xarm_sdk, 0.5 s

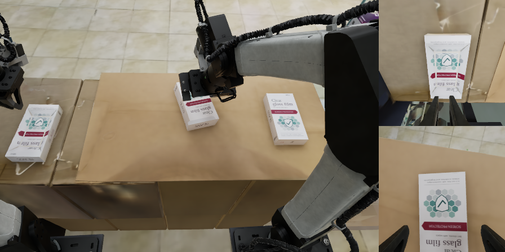R 382 -94 70, 45 19 -88, 21 -97 -10, 93. L 311 347 112, 0 1 -100, -5 -100 -1, 14. Camera -52 -20 558, 55 -6 -84, -5 -100 4
right.set_servo_cartesian([381.5, -94.5, 69.5, -173.5, -28.1, 8.9])
right.set_gripper_position(841)
left.set_servo_cartesian([310.8, 346.9, 111.8, -179.6, 0.0, -2.9])
left.set_gripper_position(126)

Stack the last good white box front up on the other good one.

right.set_servo_cartesian([381.6, -94.4, 69.6, -173.4, -28.2, 8.9])
right.set_gripper_position(849)
left.set_servo_cartesian([295.9, 341.7, 138.7, -180.0, 1.1, -2.9])
left.set_gripper_position(849)
